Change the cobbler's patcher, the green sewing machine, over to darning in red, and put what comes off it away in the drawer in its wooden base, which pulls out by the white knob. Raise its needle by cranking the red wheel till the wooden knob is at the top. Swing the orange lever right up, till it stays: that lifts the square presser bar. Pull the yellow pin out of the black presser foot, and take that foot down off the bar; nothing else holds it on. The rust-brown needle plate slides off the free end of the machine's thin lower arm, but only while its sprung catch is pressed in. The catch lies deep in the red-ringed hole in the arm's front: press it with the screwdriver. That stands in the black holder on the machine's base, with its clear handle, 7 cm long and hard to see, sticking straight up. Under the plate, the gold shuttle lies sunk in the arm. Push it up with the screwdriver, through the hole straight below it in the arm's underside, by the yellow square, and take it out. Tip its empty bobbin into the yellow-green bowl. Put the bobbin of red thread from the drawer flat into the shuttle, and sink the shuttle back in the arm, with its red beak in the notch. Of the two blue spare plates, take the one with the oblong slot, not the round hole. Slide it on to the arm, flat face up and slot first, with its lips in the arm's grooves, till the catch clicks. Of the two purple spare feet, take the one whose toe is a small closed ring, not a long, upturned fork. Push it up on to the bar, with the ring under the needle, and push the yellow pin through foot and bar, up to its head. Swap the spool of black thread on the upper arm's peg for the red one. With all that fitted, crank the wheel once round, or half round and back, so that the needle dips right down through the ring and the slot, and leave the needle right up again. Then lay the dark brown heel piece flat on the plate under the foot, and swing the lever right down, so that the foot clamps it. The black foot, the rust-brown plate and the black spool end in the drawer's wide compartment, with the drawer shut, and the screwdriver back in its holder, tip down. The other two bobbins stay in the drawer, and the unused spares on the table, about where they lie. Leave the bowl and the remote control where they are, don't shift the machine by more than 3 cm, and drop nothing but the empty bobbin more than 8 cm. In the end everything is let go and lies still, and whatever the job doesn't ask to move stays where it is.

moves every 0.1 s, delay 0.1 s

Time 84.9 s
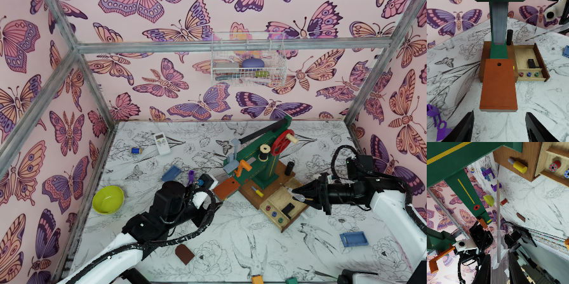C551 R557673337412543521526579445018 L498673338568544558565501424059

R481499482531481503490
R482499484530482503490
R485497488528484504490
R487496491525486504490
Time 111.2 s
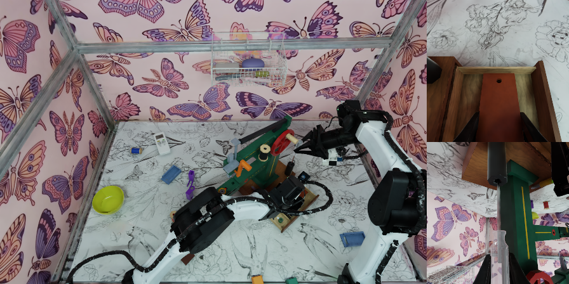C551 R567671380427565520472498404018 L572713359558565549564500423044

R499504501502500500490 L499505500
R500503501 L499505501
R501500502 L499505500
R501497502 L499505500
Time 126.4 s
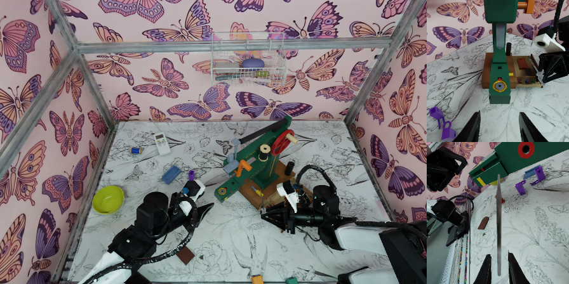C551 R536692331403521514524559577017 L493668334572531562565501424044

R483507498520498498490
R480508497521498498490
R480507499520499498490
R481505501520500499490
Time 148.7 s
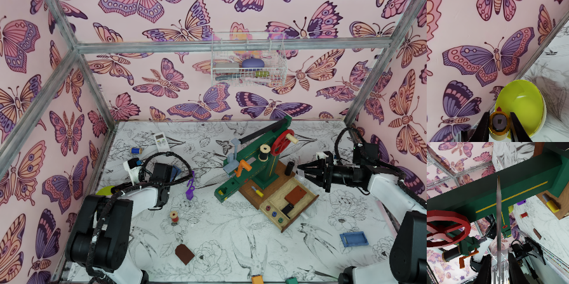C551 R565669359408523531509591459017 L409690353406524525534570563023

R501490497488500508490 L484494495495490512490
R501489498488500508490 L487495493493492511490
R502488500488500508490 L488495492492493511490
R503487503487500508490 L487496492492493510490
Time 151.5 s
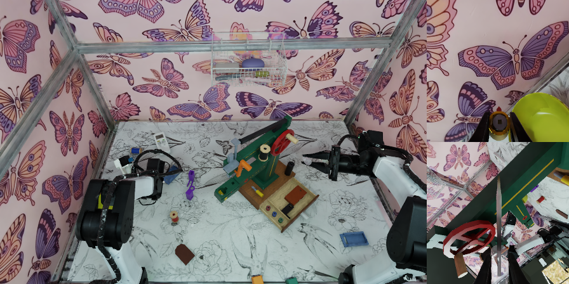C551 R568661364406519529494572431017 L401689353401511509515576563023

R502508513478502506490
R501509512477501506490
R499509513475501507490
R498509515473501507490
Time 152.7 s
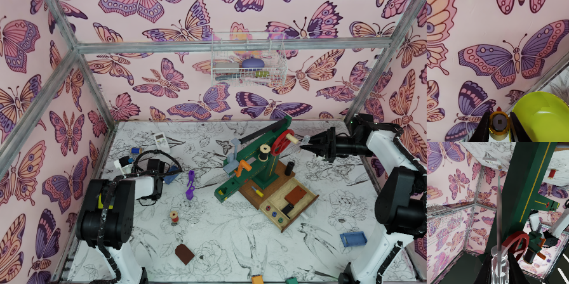C551 R569660378404520522483524404017 L401689352401511509515576563023

R491520506478499507490
R493523505481499507490
R495523504485499506490
R497521503489499505490
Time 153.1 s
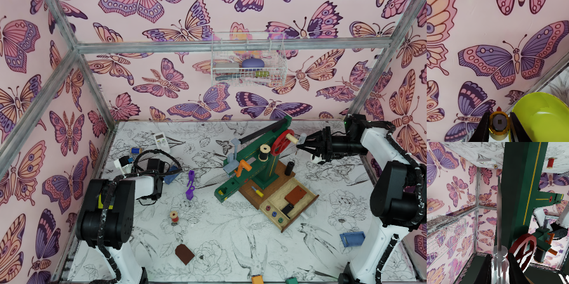C551 R567663380403518519483508402017 L401689353401512509515576563023

R497518501492499504490
R498517500493499504490
R499519500495499504490
R500521500495499504490
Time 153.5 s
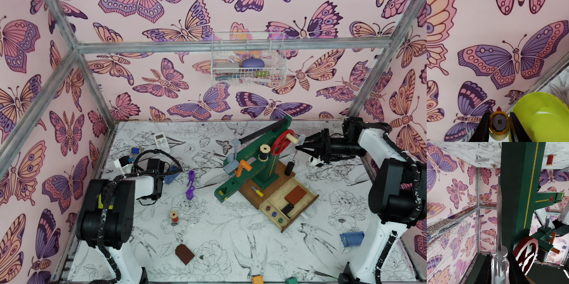C551 R567666381403515518483504402017 L401689353401512509515576563023

R499520500495499504490
R498516499495499503490
R498513499495499502490
R498512499494499502490
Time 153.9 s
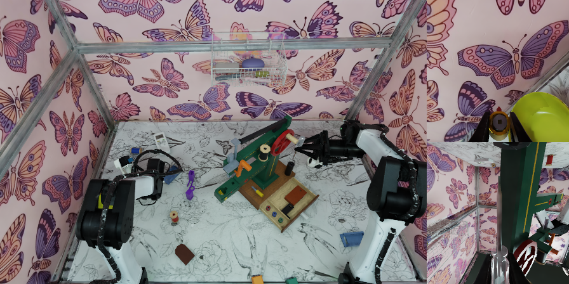C551 R567668381402514517483504401017 L401689353401512509515576563023

R498513499494499502490
R498513499494500502490
R499511499495500501490
R499507499497500501490
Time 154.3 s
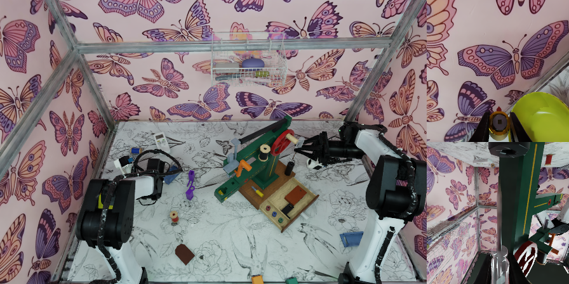C551 R567669381402513517483501401017 L401689353401512509515576563023

R499505499
R499504499
R500503499
hold
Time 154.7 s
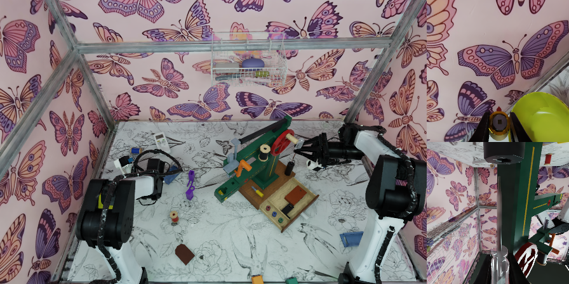C551 R567670381402513516483500401017 L401689353401512509515576563023

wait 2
R501502499 L500500500478503501490
R501504499499500499490 L500500500457506503490
R502505499 L500500500439508505490
R502506498 L500501499430509506490
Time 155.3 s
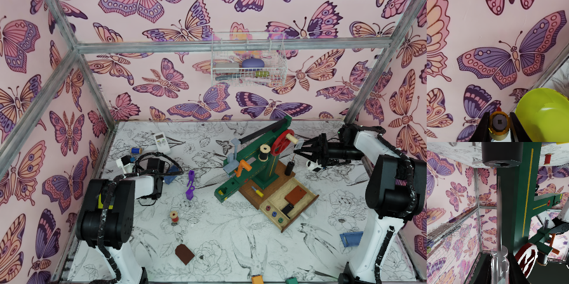C551 R567671381402513516483499401017 L401689353401512510515584553023

R501506498 L500500499425510507490
R502506498 L499501498422510507490
R501506498 L499501498421511507490
R501507498 L500501498421511507490
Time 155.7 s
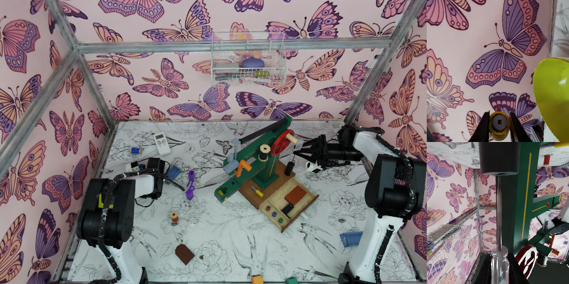C551 R567672380402513516484498401017 L401689354401513510511597479023

R499508499 L500501498421511507490
R498507501 L500501498421511507490
R498505501 L500501498421511507490
L500500498421511507490
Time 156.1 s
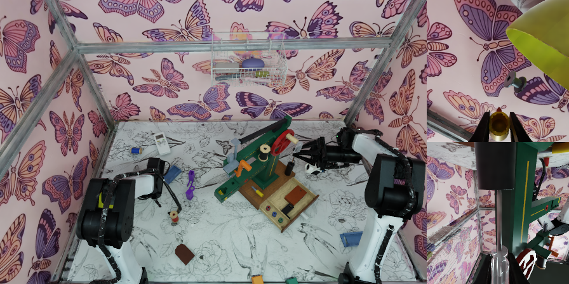C551 R567675380402513516483497401017 L402690354402514511499557418023

L500500498442508505490
R500498500 L500501498463505503490
R500497499 L500500498481503502490
R500498499 L500500498489502501490
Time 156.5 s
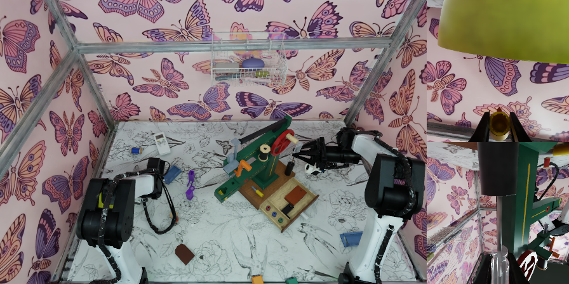C551 R567676380402513517483497401017 L402690354402515510491508401023

R500498499 L500501498494501501490
R500498499 L500501496497500500490
R500498499 L500501496
R500498499 L500501496
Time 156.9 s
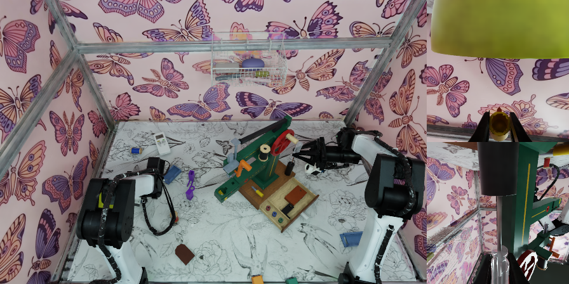C551 R567676380402513517483497401017 L402690354402515510490501401023

R500498499 L500501497
R500498499 L500500498
R500498499
R500498499
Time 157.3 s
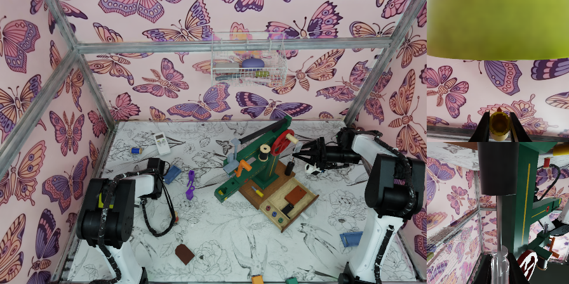C551 R567675380402513517483497401017 L402691354402515510490500401023

hold
hold
hold
hold
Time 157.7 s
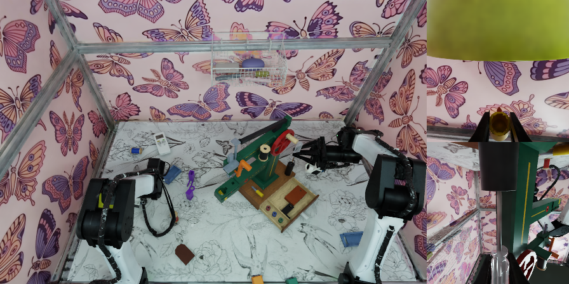C551 R567675380402514517483498401017 L402691353402515510490501401023

R500510500 L500500500521498498490
R499519501 L500500500543495496490
R499528501 L500499501561492495490
R499534502 L500496503572490494490
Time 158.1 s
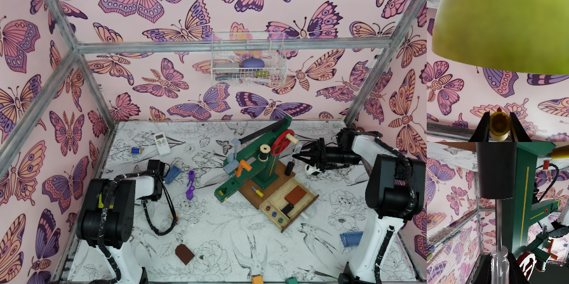C551 R567677380402514517483499401017 L401692353402515510493519402023

R500534503 L500496504577490493490
R500536504 L500495504579489493490
R499530504497499501490 L500495504581489493490
R499523503 L501495504582489493490
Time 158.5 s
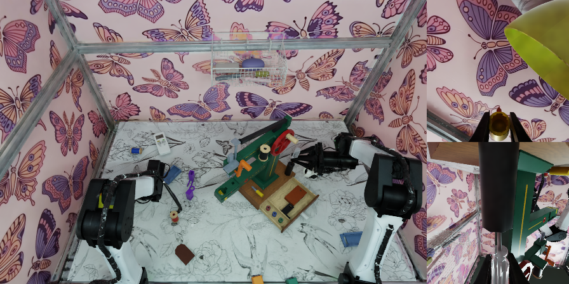C551 R567683380402514517483501401017 L401691353402514510504577436023

R499516503498499501520 L500495505582489493490
R499512502498500501520 L500495505582489493490
R513509501497502498515 L500495505582489493490
R527508499497504495500 L501495505583489493490
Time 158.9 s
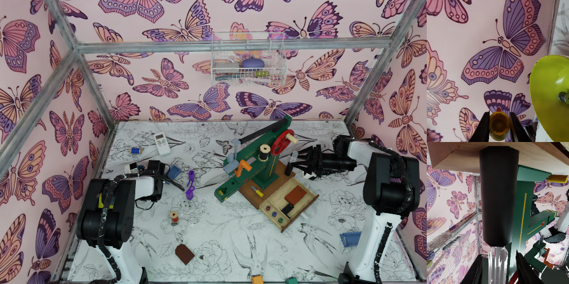C551 R567685380402514516484501401035 L401691352401513510514599505023

R537507493496504490500 L515496506561497491490
R544507489497503485500 L528496506540505490490
R538510481496499481506 L536497504522512490490
R530511475496496478506 L536498500512513491490
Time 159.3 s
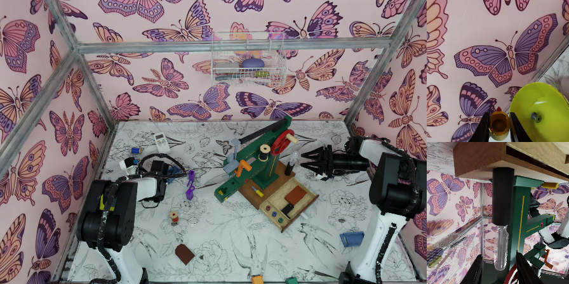C551 R578686378405523521479503402037 L406690353402515516521580556023

R527512468496494475508 L534500497506514491490
R527509464497493474505 L536501497504515491490
R527509460496494474507 L540502492502518491490
R527514457495494474505 L542502491502520491490
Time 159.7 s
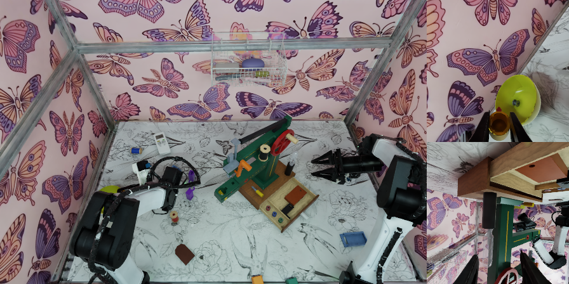C551 R586688371412545517484506401046 L418690351408522533538573557023

R519514466494495481500 L530502493501515493490
R520516465495495481506 L529503493500515493490
R521517463495495480506 L531503493500516493490
R519515466496496483500 L528503493500515494490
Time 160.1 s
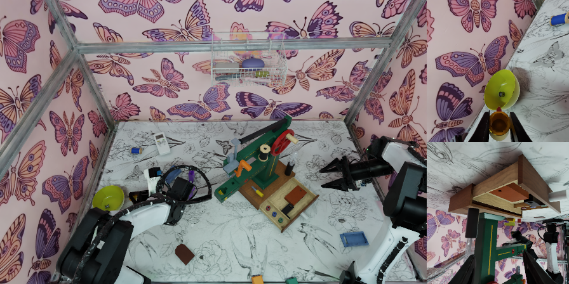C551 R591692361422562511490505401053 L429690348418528549553569550023

R522514467498496482506 L527502494501515494490
R523517466498496481506 L525503494500514494490
R522517467498496482500 L522503494500513495490
R523517465498496481500 L522502496501512495490
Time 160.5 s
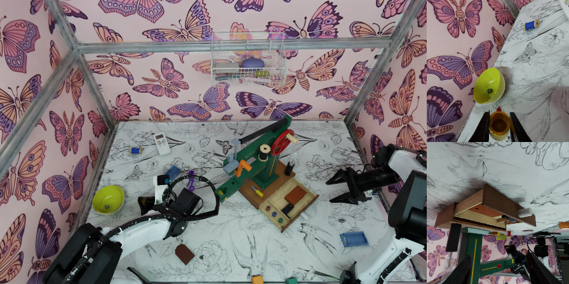C551 R596695351431572507494504400060 L436691345427532560563565542023

R525518465499496480500 L519502497501511496490
R524518465499496481500 L517502498501510496490
R525518464499496481505 L519501497501511496490
R527518464499495480505 L522501497501512495490
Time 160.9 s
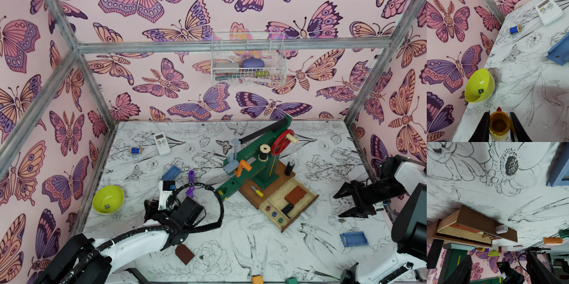C551 R601699339445584504498503400061 L442692343437535569571562533023

R525517467498496481500 L522501497501512495490
R526516466498496481500 L522502497502513495490
R526516466498495481500 L522503497502513494490
R525515468497496483500 L530503496502516493490
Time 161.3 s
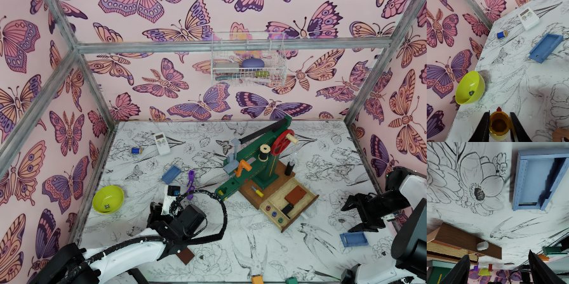C551 R607703328460592502502503400064 L447693340448537577578558524023

R522513473497496485500 L536502497503519491490
R517509484498497489500 L543502497503521489490
R512507491498498493500 L546502496503522487490
R509504496499499496500 L552500498503523486490
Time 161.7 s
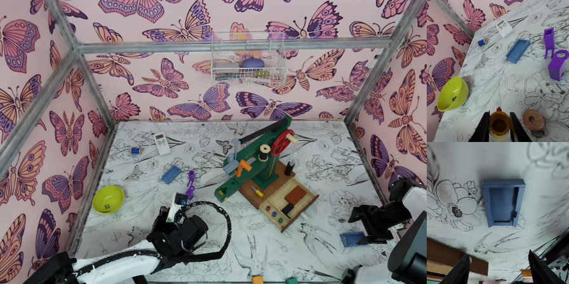C551 R611706320471596499506501400064 L457695338466540585585551510023

R507504497499500497500 L554498498503523486490
R505503497 L541496501503517489490
R504503497 L539494502503515489490
R503503498 L540493502503515488490
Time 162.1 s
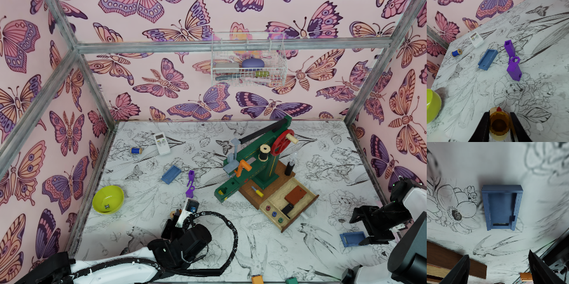C551 R612706320473596499507501400064 L469697336488542590590542492023

R502502499 L546493501503517488490
L548493501503517488490
L552492501502517488490
L556489501502518486490
